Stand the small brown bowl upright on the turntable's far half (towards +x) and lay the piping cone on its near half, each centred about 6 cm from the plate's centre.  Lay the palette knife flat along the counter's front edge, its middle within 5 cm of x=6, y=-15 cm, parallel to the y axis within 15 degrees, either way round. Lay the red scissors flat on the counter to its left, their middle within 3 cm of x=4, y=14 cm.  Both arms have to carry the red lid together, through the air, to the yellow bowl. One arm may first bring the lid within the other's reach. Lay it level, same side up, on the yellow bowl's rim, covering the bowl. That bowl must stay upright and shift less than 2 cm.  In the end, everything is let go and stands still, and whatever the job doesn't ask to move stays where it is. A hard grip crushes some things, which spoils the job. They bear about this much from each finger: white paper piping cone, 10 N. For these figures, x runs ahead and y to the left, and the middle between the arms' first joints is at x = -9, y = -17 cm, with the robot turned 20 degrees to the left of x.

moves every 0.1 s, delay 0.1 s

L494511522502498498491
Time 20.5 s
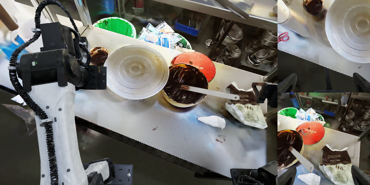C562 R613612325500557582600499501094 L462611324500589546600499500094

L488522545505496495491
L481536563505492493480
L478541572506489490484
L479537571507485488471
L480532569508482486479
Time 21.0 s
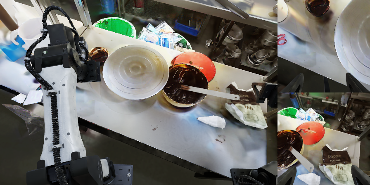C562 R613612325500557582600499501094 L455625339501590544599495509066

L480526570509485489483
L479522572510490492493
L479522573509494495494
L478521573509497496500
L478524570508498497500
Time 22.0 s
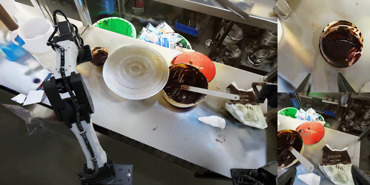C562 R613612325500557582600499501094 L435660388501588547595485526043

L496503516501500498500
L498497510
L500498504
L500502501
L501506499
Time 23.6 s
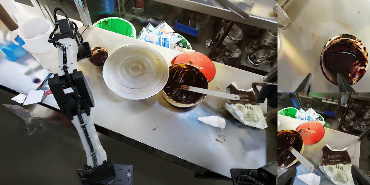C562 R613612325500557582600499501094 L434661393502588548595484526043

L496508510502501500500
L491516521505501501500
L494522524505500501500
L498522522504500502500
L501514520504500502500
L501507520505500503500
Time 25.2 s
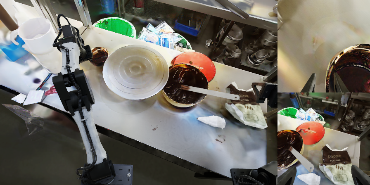C562 R613612325500557582600499501094 L431672399503588548595482527028

L502500500500501501494
L502500500500501501494
L501500500500501501494
L501500500500501501494
L501500500500501501494
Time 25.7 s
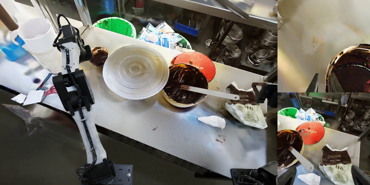C562 R613612325500557582600499501094 L431672399503588548595482527018

L501500500500501501494
L500500500500500501494
L500500500500500501495
L499499500500500501495
L499498500500500501495
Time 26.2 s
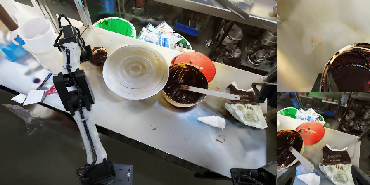C562 R613612325500557582600499501094 L432673399503588547595483526009

L499498500500500501495
L499498500500500501495
L499498501500500501495
L499498500500500501507
hold
L501489496498500500500
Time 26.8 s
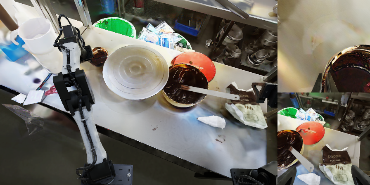C562 R613612325500557582600499501094 L432673399503588548595483526009

L502479492496500499500
L501472496498500499500
L500469503502499499500
L500482503
L500494501500499498500
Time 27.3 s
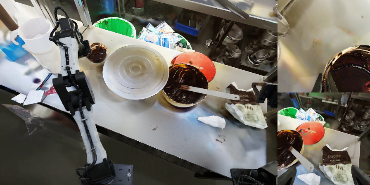C562 R613612325500557582600499501094 L431662399501588548595485526009

L501503500
L501505500
L500504501
L500503502
L500503502
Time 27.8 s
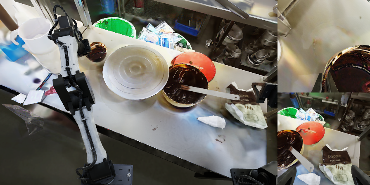C562 R613612325500557582600499501094 L432661398501588548595485526009

L500503502
L500502502
L500499502
L500497502
L500496503
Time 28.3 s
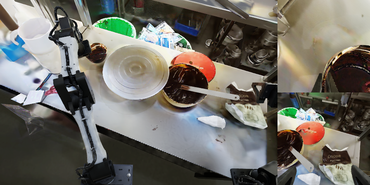C562 R613612325500557582600499501094 L432663398502589547595485526009

L500496502
L500496502
L501498501
L501498501
L501499501
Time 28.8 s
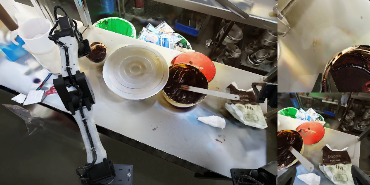C562 R613612325500557582600499501094 L432662398502588548595484526009

hold
hold
hold
hold
L509477506506492498500
L519454512513483495500
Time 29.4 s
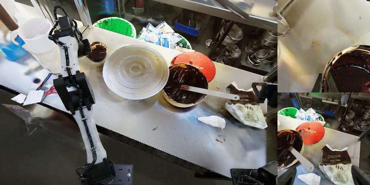C562 R613612325500557582600499501094 L432662399502588548594482528009

L530436508516480492500
L539416503518480492500
L540395495518487493500
L535388487517491493500
L530400477513495496500
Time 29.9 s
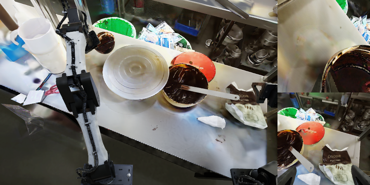C562 R613612325500557582600499501094 L448642400504581559586467539009

L530413469509497497500
L536436459502499501500
L542453454497500506500
L548466449494502509500
L548476445492503512500
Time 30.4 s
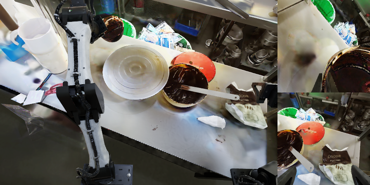C562 R613612325500557582600499501094 L462622392507578562586464537009

L546486442490504513500
L542492442490504514500
L540493448492504513500
L538493454494504513500
L525496474501502509500
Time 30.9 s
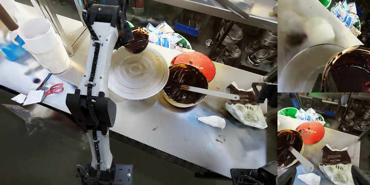C562 R613612325500557582600499501094 L488620376507586551593476528009

L512502490507500506500
L496506497508498504500
L489501505510496504500
L489493506510496503500
L489488503510496503500
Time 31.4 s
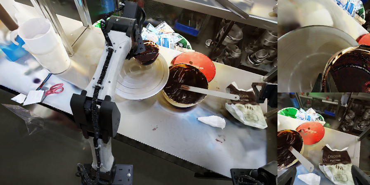C562 R613612325500557582600499501094 L496629370507589546595481524009

L488492500505497504500
L487498499501498504500
L487498499500498504500
L487498499500498504500
L489498499501498504500
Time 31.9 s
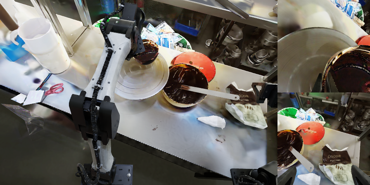C562 R613612325500557582600499501094 L496629371507588547595480524009

L490498499501499504500
L491498499501499504500
L491498499501499504500
L492498498501499504500
L493498498501499504500
L493498498500499504500
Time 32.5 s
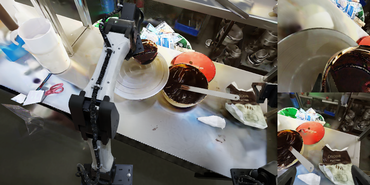C562 R613612325500557582600499501094 L495629371506588547595481525009

L494498498500499503500
L496499498
L497499498
L498499498
L499499497
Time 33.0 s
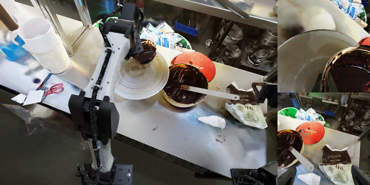C562 R613612325500557582600499501094 L493629371503588548595483525009

L499499497
L499499497
L500499498
L501500498
L502499498
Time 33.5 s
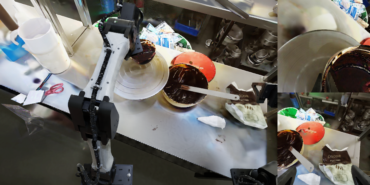C562 R613612325500557582600499501094 L493629371502588548595484526009

L502499499
L502499499
L502499499
L502499499
L502499499
L503499500
L503499500
L503499501
L503499501
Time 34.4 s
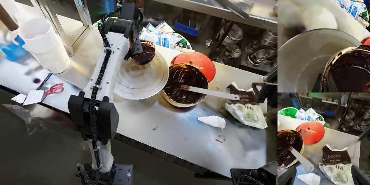C562 R613612325500557582600499501094 L492629370502588547595484526009

L503499501
L503499502
L502499502
L502499502501500499521
L502499502501500499521
L502500502501500500513
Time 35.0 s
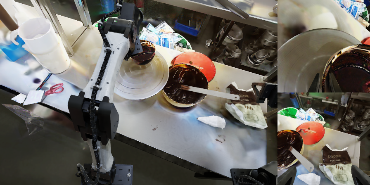C562 R613612325500557582600499501094 L492629370502588547595484526022

L501500502
L500500502
L500500502
L499487491498500500500
L497475480495500501500
L494463480497497501500
L490467481497494502500
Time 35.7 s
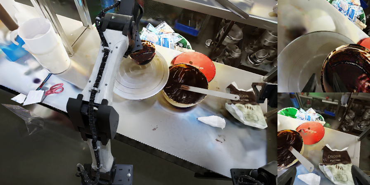C562 R613612325500557582600499501094 L492620369502586550595482526029

L468487490499482502510
L447504499502472502510
L429525501500463503517
L419527503502458504512
L423528504504458504515
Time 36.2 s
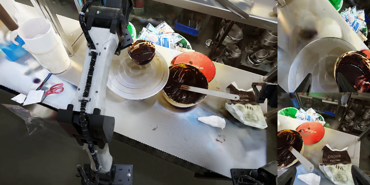C562 R613612325500557582600499501094 L475616365488585551583481553049

L428533503503459505510
L432548503499460505513
L433559503495460505509
L434563501494460505511
L435569499492460505507
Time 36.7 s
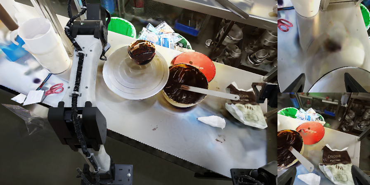C562 R613612325500557582600499501094 L451629363464585538549482585069

L436566497492462505510
L437558497494462506507
L438557490491464506508
L439558484488465507505
L439558482487467507505
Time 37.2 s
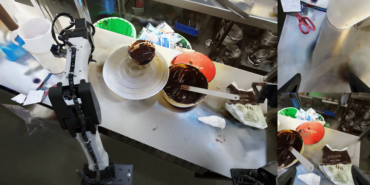C562 R613612325500557582600499501094 L428649363451586513506488599082

L439558479485469507500
L442556478484472507500
L445554476483475506500
L460545478484483504500
L473538480485489502500
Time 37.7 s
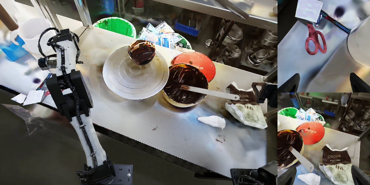C562 R613612325500557582600499501094 L406666362448585491472492596084

L486528481486494501500
L492523483487497501500
L496521482486498501500
L498521482486499501500
L498522481486499500500
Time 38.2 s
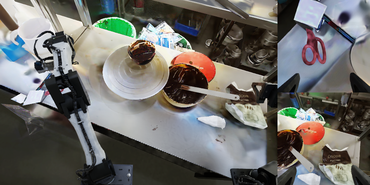C562 R613612325500557582600499501094 L402668362448585489468492594084

L499522480485499500500
L499522480485499500500
L499522480486499501500
L500520481487499500500
L500512485491499500500
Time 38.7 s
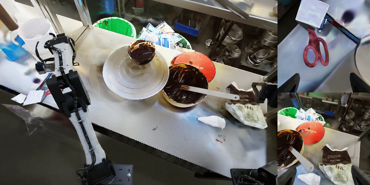C562 R613612325500557582600499501094 L402672360448584483468499595084

L500507490494500500500
L500503494497500500500
L500502496
L500502498
hold
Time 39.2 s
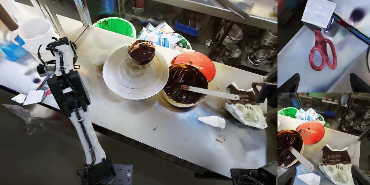C562 R613612325500557582600499501094 L402674357448583478467505594084

L499498501
L499498501
L500498501
L500498502
L500498502
L500497503
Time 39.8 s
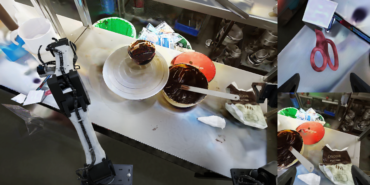C562 R613612325500557582600499501094 L402674356449583477467505594084

L500497503
L500497503
L500497502
L500497502
L500498502
L500498502
L489508500502497503500
L479519497502494507500
L477521494501492505500
L480522491499491503500
L487520494499493501500
L493517498499495501500
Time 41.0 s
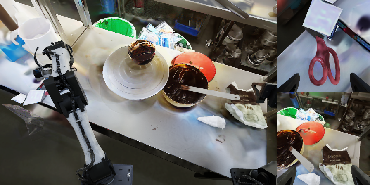C562 R613612325500557582600499501094 L396678354448582475460503592084

L497518500499497501500
L497520501
L497521500
L497520500
L497517500
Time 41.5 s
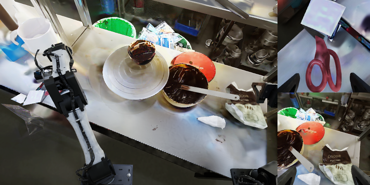C562 R613612325500557582600499501094 L396680354448582474459503591084

L498516499
L498516499
L498516499
L498516499
L498514498
L498508498
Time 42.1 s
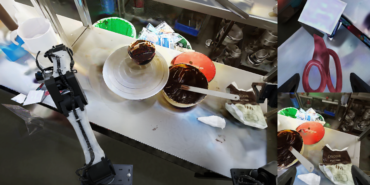C562 R613612325500557582600499501094 L396683355448581474458502591084

L500506498
L500505497
L501505497
L501505497
L502505497
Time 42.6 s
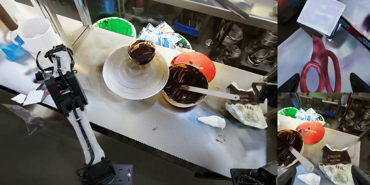C562 R613612325500557582600499501094 L395683355447581474458501591084

L502505497
L502501496498501498495
L503497495497501498495
L504497495497501497492
L504497495497501497492
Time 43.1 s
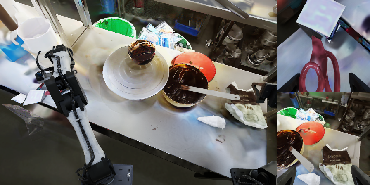C562 R613612325500557582600499501094 L395683355446580474457500590079

L504497495497501497492
L504497495497501497492
L505497495497501497492
L505497495497501497492
L505497496498501497492
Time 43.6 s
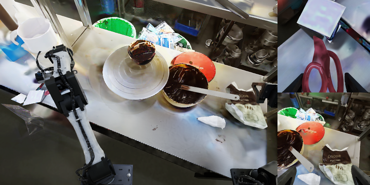C562 R613612325500557582600499501094 L394683355446580474457501590065

L505497497498501497492
L504497497498501497492
L504497497498501497495
L504497498499501497495
L520486499501500498506
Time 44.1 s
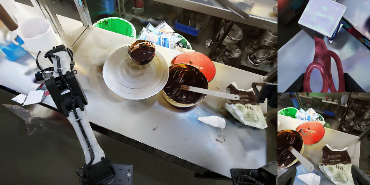C562 R613612325500557582600499501094 L395683354447580472458503591063

L537475500502499498500
L539475501
L536475507503500499500
L521477510505500501500
L509479509506499503500
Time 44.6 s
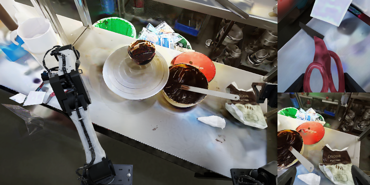C562 R613612325500557582600499501094 L404682352450581468459511590063

L503479510507498503500
L502479511507498504500
L501479512508499504500
L500482512508499505500
L500484512508499505500
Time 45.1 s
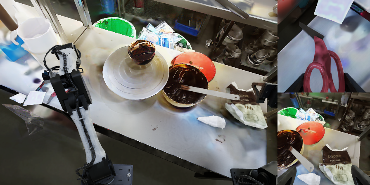C562 R613612325500557582600499501094 L406681351452581467458512590063

L500484512508499505500
L499484512507500505500
L498485511507500505500
L497485510506500504500
L495485508506500504500
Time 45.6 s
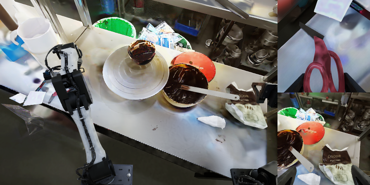C562 R613612325500557582600499501094 L407681353451581468457510590063

L494487507505500504500
L495492504503500503500
L496497502
L498502500
L498503500
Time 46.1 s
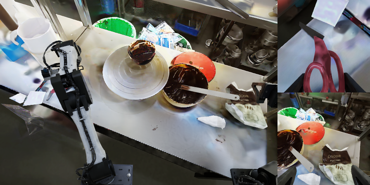C562 R613612325500557582600499501094 L406676355449581472457504590063

L499504499
L500504499
L500504499
L500504499
L500505498
L500505498
L500505498
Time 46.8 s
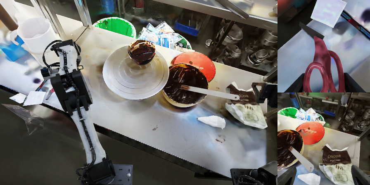C562 R613612325500557582600499501094 L405676355448581473457503590063

L500505498
L500505498
L501505498
L509504497499511499500
L518503495500521498500
L535491482500530497500
L545468485506536497500
L553463479511534496500
L555469476514531495500
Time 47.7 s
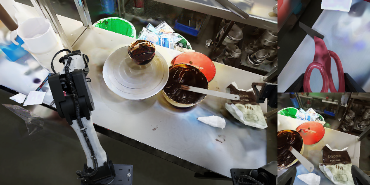C562 R613612325500557582600499501094 L419676341445581481486513598063

L556481469516524493500
L556489465518520492500
L557493462520515491500
L557494460521511491500
L555497456518510494500
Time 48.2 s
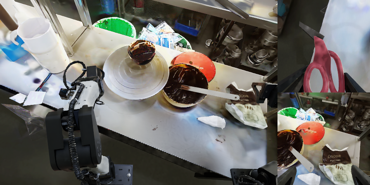C562 R613612325500557582600499501094 L441670320447584507511499599063

L553501451514509496500
L553504456510512500500
L551505461507513504500
L554510470501518508500
L555515474496521511500
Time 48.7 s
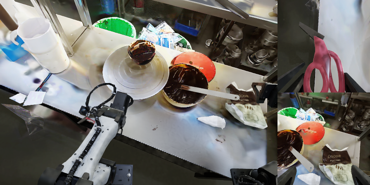C562 R613612325500557582600499501094 L464670307451582530533486593063

L560518484493524512500
L563519492491525513500
L560517503493523509500
L556517509496521504500
L524520509497513502500
